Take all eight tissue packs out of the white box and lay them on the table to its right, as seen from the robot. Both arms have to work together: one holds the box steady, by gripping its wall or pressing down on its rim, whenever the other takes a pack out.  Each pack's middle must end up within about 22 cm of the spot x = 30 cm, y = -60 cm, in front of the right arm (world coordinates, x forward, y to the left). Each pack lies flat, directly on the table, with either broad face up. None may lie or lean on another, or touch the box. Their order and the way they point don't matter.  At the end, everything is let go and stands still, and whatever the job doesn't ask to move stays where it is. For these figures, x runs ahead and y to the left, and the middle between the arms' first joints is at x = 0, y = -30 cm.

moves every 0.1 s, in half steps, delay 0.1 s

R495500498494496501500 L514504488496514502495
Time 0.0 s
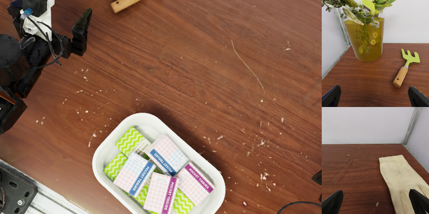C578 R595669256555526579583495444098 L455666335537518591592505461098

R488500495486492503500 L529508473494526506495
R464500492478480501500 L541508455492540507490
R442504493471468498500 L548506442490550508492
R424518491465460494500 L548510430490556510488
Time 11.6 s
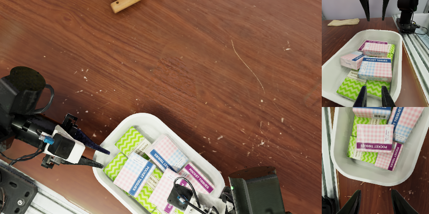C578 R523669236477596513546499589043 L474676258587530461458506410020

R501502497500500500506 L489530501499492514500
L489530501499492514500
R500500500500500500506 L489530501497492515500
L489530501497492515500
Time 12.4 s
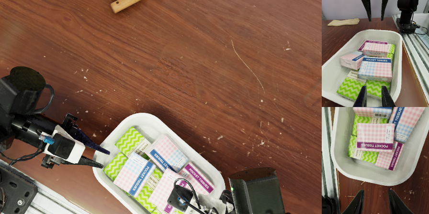C578 R523669236477596513546499589034 L474676258587530461458506410020

R500500500500500500506 L489530501497492515500
L489530501497492515500
R500500500500500500506 L489532501497492515500
L489532501497492515500
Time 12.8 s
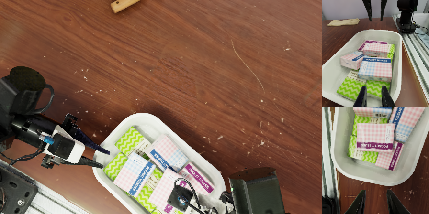C578 R523669236477596513546499589030 L474676258587530461458506410020

R500500500500500500506 L489530501497492515500
L489528501499492514500
R500500500500500500506 L489530501499492514500
L489530501497492515500
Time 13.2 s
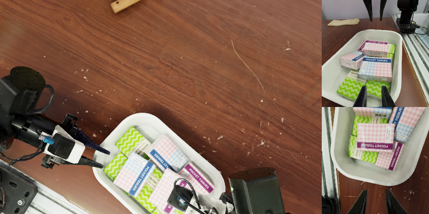C578 R523669236477596513546499589025 L474676258587530461458506410020

R500500500500500500506 L489532501498492517500
L489530501497492515500
R500500500500500500506 L489532501497492515500
L489532501498492517500
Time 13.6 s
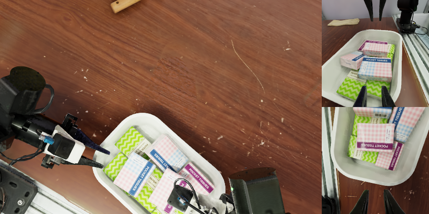C578 R523669236477596513546499589021 L474676258587530461458506410020

R500500500500500500506 L489530501497492515500
L489530501497492515500
R500500500500500500506 L489532501498492517500
L489532501497492515500
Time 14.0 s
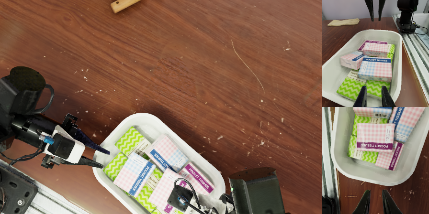C578 R523669236477596513546499589017 L474676258587530461458506410020

R500500500500500500506 L489532501497492515500
L489532501497492515500
R500500500500500500506 L489530501499492514500
L489528501499492514500
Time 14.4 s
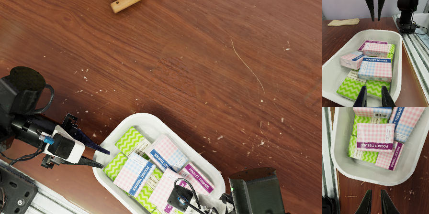C578 R523669236477596513546499589012 L474676258587530461458506410020

R500500500500500500506 L489530501499492514500
L489530501497492515500
R500500500500500500506 L489532501498492517500
L489532501497492515500
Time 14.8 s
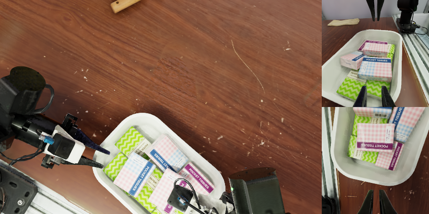C578 R523669236477596513546499589008 L474676258587530461458506410020

R500500500500500500506 L489532501497492515500
L489532501497492515500
R500500500500500500506 L489530501499492514500
L489530501499492514500
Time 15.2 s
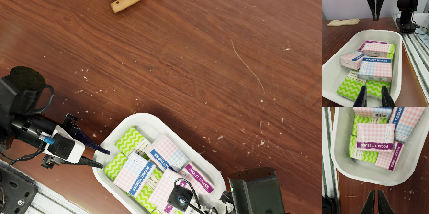C578 R523669236477596513546499589003 L474676258587530461458506410020

R500500500500500500506 L489530501499492514500
L489530501497492515500
R500500500500500500506 L489530501497492515500
L489530501497492515500
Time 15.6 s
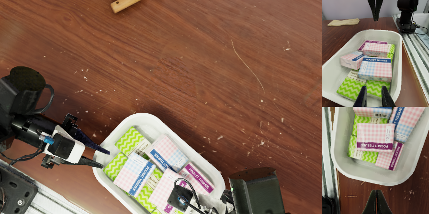C578 R523669236477596513546499589000 L474676258587530461458506410020

R503488501499504498540 L489530501497492515500
R504476503498508496540 L489530501497492515500
R481482520501512490540 L489532501497492515500
R458490539505518484525 L489532501497492515500
R439506543503516480534 L489530501497492515500
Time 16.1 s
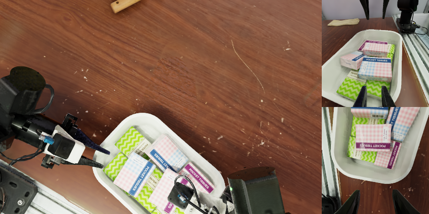C578 R523668236478597513548499588047 L474676258587530461458506410020

R443514545501516481522 L489528501499492514500
R455510543502516483510 L489530501499492514500
R463502541504514486500 L489530501497492515500
R473498531506512490500 L489532501497492515500
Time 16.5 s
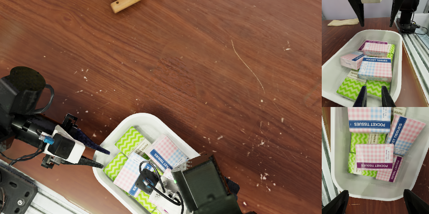C578 R513670241488599512551495586081 L474676258587530461458506410020

R477500524505508493510 L489532501497492515500
R479500520503504494510 L489530501497492515500
R477500520502500495506 L489530501499492514500
R477500520 L489530501499492514500
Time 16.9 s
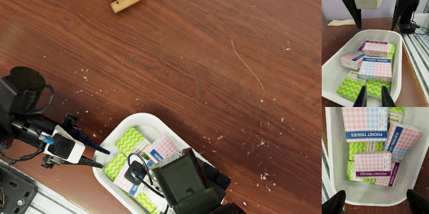C578 R510671243492599513554493584090 L474676258587530461458506410020

R477500517 L489530501497492515500
R479500516502498495500 L489530501497492515500
R479500516 L489530501497492515500
R483500514 L489530501497492515500
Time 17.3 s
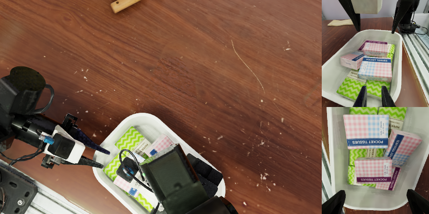C578 R507671244493599513553493585091 L474676258587530461458506410020

R490500510 L489532501497492515500
R493498508 L489530501497492515500
R493498508 L489530501497492515500
R493498508 L489530501499492514500
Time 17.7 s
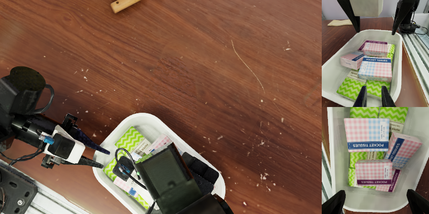C578 R506671244493599513553492585091 L474676258587530461458506410020

R493498508 L489530501497492515500
R495498507 L489530501497492515500
R497500504 L489530501497492515500
L489530501497492515500
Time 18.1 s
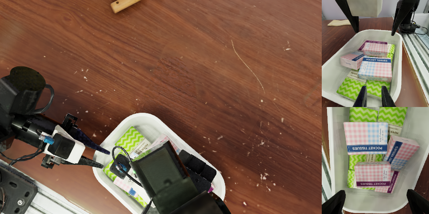C578 R505671246494599514552491585091 L474676258587530461458506410020

L489530501497492515500
L489532501497492515500
L489532501497492515500
L489530501497492515500
L489528501499492514500
R497516504501500502500 L489530501499492514500
R495532507503500505500 L489532501497492515500
R497546504 L489532501497492515500
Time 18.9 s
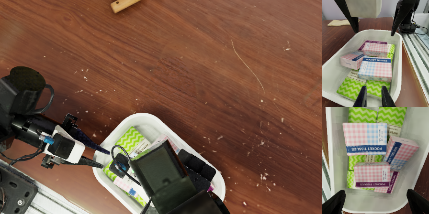C578 R505671246494599515553491585091 L474676258587530461458506410020

R501554497 L489530501497492515500
R501550497 L489528501499492514500
R499542498499500503500 L489530501499492514500
R499538498 L489530501497492515500
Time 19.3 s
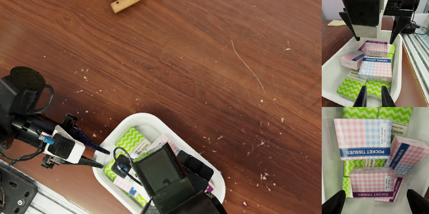C578 R505678246494599515553490585091 L474676258587530461458506410020

R502536495496500502500 L489532501497492515500
R502532492 L489532501497492515500
R504528491 L489530501497492515500
R505522488 L489530501499492514500
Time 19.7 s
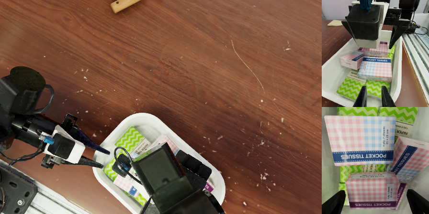C578 R505681247494599515553490585091 L474676258587530461458506410020

R505516488 L489530501499492514500
R504512491 L489530501497492515500
R504512491 L489530501497492515500
R504512491 L489530501497492515500
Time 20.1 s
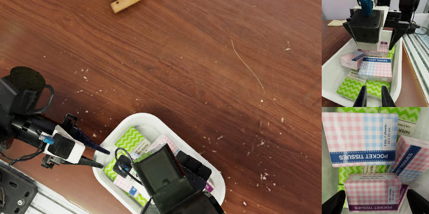C578 R505682246494599515553490585091 L474676258587530461458506410020

R504512491 L489530501497492515500
R504508491 L489532501497492515500
R502504495 L489532501497492515500
R499502498497500499495 L489530501497492515500
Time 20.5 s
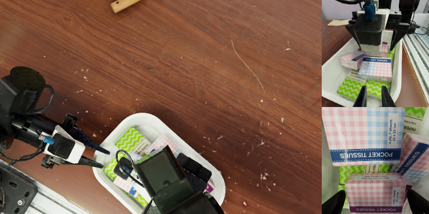C578 R505684245494599514552492585091 L474676258587530461458506410020

R500500500499500498495 L489528501499492514500
R500500500499500498492 L489530501499492514500
R500498500500500500492 L489532501497492515500
R501498502500500500492 L489532501497492515500
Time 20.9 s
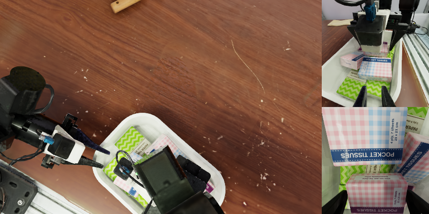C578 R505684245493599513552492585083 L474676258587530461458506410020

R501498502500500500492 L489530501497492515500
R501498502500500500492 L489530501499492514500
R501498502500500500492 L489530501499492514500
R499498503500500500492 L489530501497492515500
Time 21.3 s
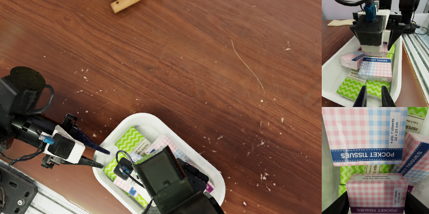C578 R505684245493599513552492585071 L474676258587530461458506410020

R499498503500500500492 L489530501497492515500
R499498503500500500492 L489530501497492515500
R499498503500500500492 L489530501497492515500
R498498501502500499492 L489530501497492515500
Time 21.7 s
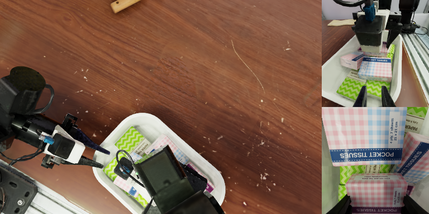C578 R505684245493599513553492585062 L474676258587530461458506410020

R498498501502500499495 L489530501497492515500
R498498501502500499495 L489530501497492515500
R503484494497500499506 L489532501497492515500
R508468486494500497500 L489530501497492515500
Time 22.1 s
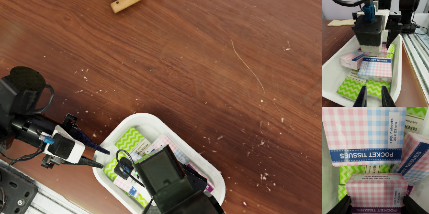C578 R505684245494599513553492585061 L474676258587530461458506410020

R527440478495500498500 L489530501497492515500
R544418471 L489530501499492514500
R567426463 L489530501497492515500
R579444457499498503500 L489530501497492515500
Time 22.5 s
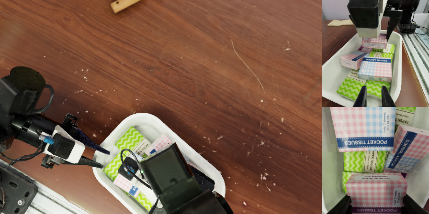C578 R509676244494599511554493584061 L474676258587530461458506410020

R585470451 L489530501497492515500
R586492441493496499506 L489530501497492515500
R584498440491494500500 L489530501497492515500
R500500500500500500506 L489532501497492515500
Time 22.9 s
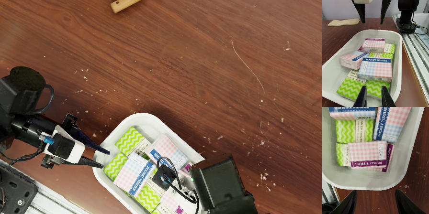C578 R522669240494599513556493582055 L474676258587530461458506410020

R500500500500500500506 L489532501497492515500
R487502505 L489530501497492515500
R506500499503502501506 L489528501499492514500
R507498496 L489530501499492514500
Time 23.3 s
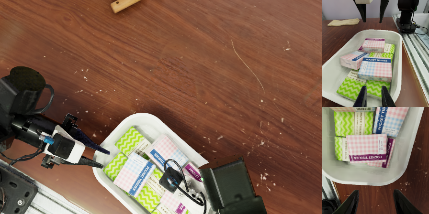C578 R524670239494599512556494583050 L474676258587530461458506410020

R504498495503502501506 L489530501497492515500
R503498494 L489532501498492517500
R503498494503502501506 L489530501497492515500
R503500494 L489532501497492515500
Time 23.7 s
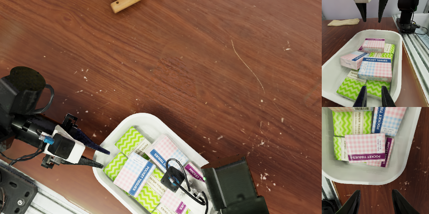C578 R524669239494599512556493582046 L474676258587530461458506410020

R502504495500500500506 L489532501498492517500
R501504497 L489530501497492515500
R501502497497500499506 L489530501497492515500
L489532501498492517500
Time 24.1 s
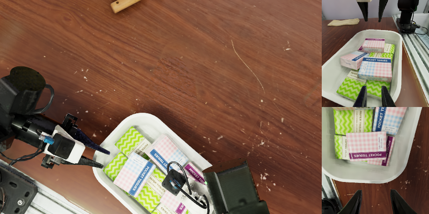C578 R524669238494599513556493582041 L474676258587530461458506410020

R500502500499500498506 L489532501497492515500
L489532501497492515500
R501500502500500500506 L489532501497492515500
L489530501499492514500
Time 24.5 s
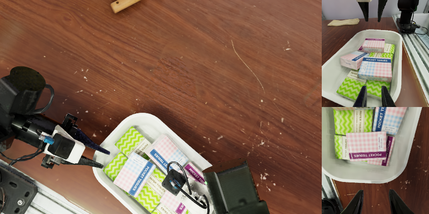C578 R524669238494599513556493582036 L474676258587530461458506410020

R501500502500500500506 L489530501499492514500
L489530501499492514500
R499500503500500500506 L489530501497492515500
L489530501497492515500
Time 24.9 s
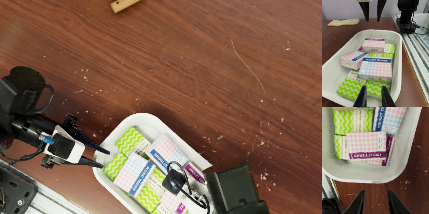C578 R524669238494599513556493582032 L474676258587530461458506410020

R500500500500500500506 L489530501497492515500
R500500500 L489530501497492515500
R500500500500500500506 L489530501497492515500
L489530501497492515500
